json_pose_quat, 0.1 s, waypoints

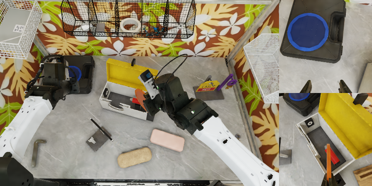R 346 -33 260, 54 48 -69, 64 -77 -3, 5. L 444 304 177, 62 10 -78, 17 -99 0, 38. Camera 66 -2 834, 46 -1 -89, 1 -100 1
{"right": {"position": [0.346, -0.033, 0.260], "rotation": [0.149, -0.867, -0.307, -0.364], "gripper": 0.005}, "left": {"position": [0.444, 0.304, 0.177], "rotation": [0.027, -0.940, -0.079, -0.330], "gripper": 0.038}}

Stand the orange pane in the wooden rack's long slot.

{"right": {"position": [0.339, -0.081, 0.280], "rotation": [0.090, -0.894, -0.186, -0.398], "gripper": 0.000}, "left": {"position": [0.444, 0.305, 0.177], "rotation": [0.029, -0.939, -0.080, -0.333]}}
